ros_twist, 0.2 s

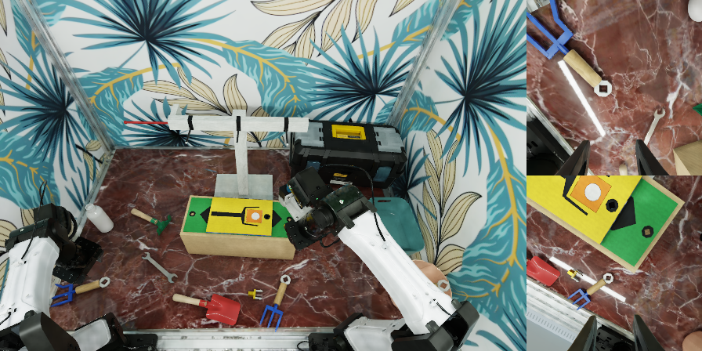R 216 -165 243, 24 19 -95, 51 -86 -5, 35. L 176 385 126, 12 3 -99, 93 -37 10, 45. Camera -108 -64 896, 62 -2 -78, 0 -100 2

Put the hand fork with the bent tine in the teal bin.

right_twist: {linear: {x: 0.000, y: 0.000, z: 0.000}, angular: {x: 0.00, y: 0.00, z: 0.00}}
right_gripper: {position: 0.035}
left_twist: {linear: {x: -0.027, y: 0.150, z: -0.084}, angular: {x: -0.09, y: 0.14, z: 1.23}}
left_gripper: {position: 0.044}
